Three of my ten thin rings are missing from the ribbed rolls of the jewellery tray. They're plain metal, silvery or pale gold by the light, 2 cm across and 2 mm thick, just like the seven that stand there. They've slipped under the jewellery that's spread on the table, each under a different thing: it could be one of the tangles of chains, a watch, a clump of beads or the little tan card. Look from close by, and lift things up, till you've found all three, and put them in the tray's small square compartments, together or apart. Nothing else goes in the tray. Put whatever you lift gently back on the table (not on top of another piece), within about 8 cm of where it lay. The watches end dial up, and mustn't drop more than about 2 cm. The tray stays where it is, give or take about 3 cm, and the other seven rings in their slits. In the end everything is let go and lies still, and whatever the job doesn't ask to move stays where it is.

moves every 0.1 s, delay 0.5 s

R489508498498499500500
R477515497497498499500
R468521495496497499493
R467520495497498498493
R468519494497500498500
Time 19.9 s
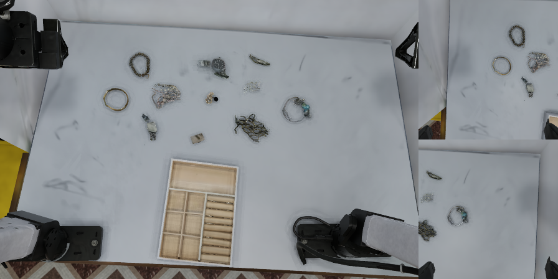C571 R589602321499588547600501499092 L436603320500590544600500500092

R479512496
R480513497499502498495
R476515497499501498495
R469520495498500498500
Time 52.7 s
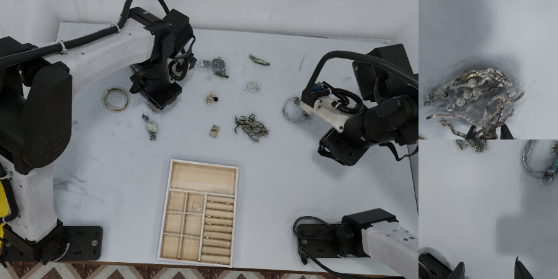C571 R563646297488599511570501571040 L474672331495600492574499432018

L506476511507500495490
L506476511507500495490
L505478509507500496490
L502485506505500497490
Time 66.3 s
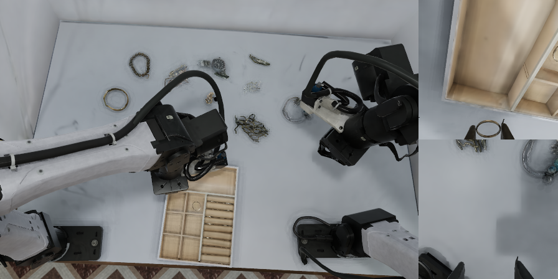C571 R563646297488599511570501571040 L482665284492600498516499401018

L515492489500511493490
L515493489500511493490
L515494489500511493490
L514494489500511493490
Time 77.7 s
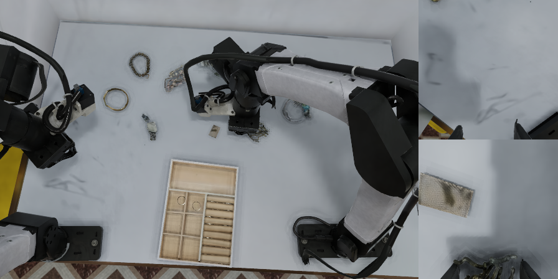C571 R524676320500600501510499600049 L433647296511599511571500430040

R502503498
R502503498
R502503498
R502503498
R502503498499501499460
R502503498499501499460
R501503498498501499471
R501503498498501499471
R501503498498501500471
R500498499
R499493501
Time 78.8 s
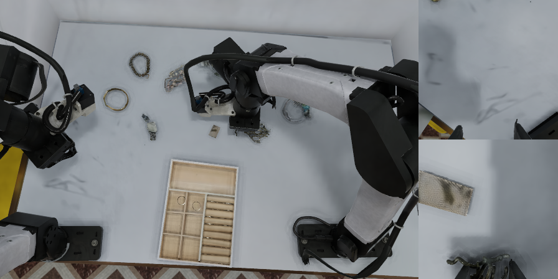C571 R524676320500600501510499600030 L433647296511599511571500430040

R498485501
R494477505
R489465511503500503490
R485454516506500506490
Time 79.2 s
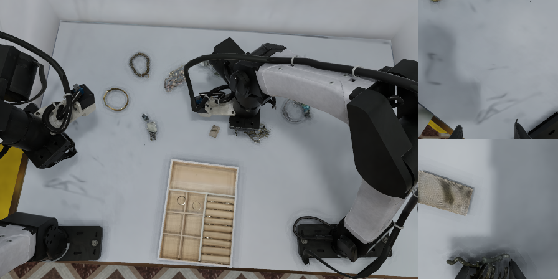C571 R524676320500600501510499600030 L433647296511599511571500430040

R483450520508500508490
R483449519509500508490
R483455519510500509490
R483463519511501510490
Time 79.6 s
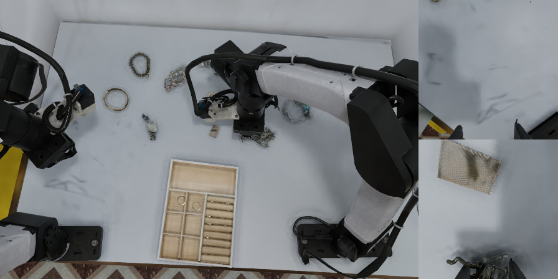C571 R528675316507600493510506599030 L433647296511599511571500430040

R485468517510500509490
R486471516509500508490
R486471517509500508490
R485471517509500509490
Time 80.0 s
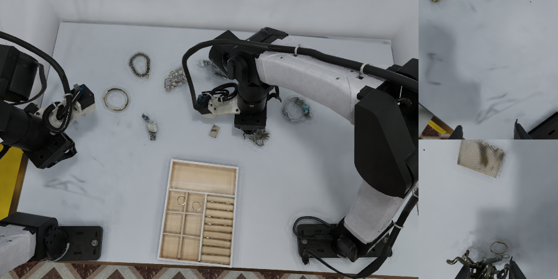C571 R528668316509599490510509599030 L433647296511599511571500430040

R488475514508500508490
R492484508505500505490
R496494503502500502490
hold
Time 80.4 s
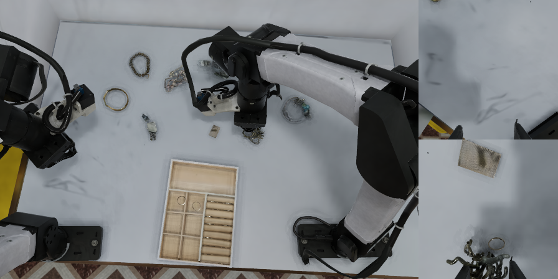C571 R527666317508599491510508599030 L433647296511599511571500430040

hold
hold
hold
hold
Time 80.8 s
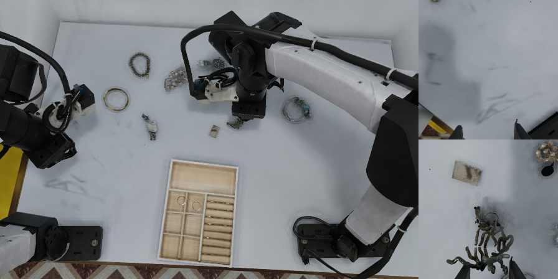C571 R524660320502600499510501600030 L433647296511599511571500430040

hold
hold
hold
hold
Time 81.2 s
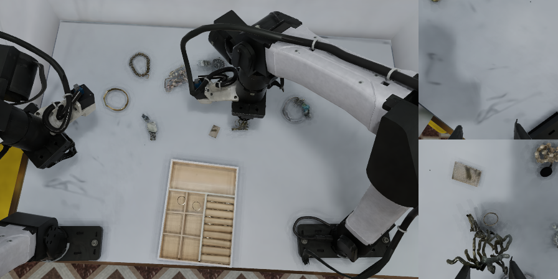C571 R524659320501600499510501600030 L433647296511599511571500430040

hold
hold
hold
hold
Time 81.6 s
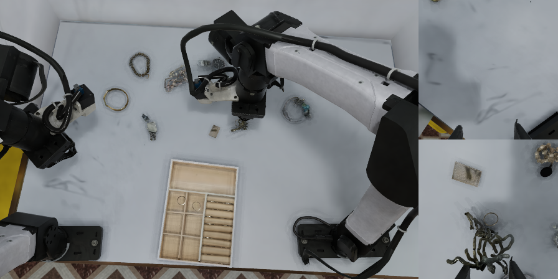C571 R524659320501600499510501600030 L433647296511599511571500430040

hold
hold
hold
hold
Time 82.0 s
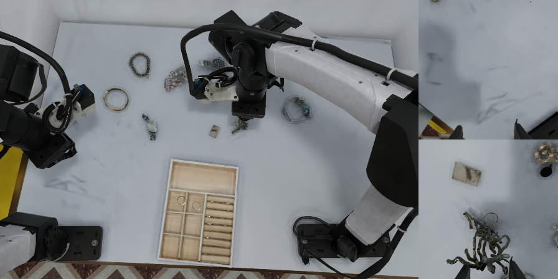C571 R524659320501600499510501600030 L433647296511599511571500430040

hold
hold
hold
hold
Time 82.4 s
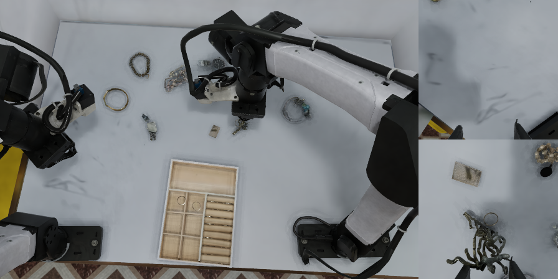C571 R524659320501600499510501600030 L433647296511599511571500430040

hold
hold
hold
hold
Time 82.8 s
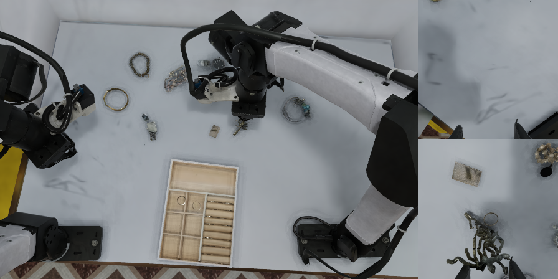C571 R524659320501600499510501600030 L433647296511599511571500430040

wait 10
R512499495
R524498489
R536496482
R541491482
R531490488502499502490
R530492487502498502490
R534495484502497502490
R529496486501497501490
R514502493502497502490
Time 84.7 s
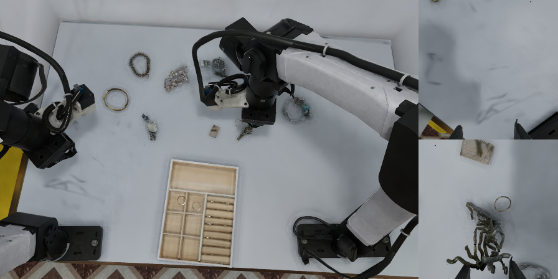C571 R531660316503600496511503599030 L433647296511599511571500430040

R503512497501497501490
R497519498
R492520500
R490524501
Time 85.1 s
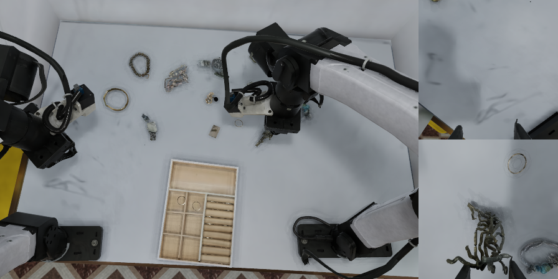C571 R542658311502600497512502599030 L433647296511599511571500430040

R488526498497499498490
R487526498497500499490
R487525498
R486524500
